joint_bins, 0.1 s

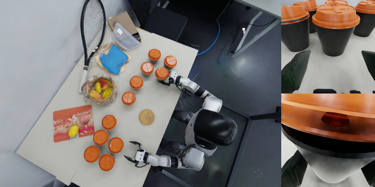R joints 5 -23 -19 -10 27 9 19, 296 -269 53, 98 7 -20, 7 -100 -1, 68. L joints 2 9 24 -22 -11 19 -14, 304 252 52, 98 8 -18, 8 -100 0, 81. Camera 277 126 955, 11 -24 -96, -91 -41 0

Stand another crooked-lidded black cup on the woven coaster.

129 129 133 122 126 129 127 178 130 128 127 127 128 127 126 255
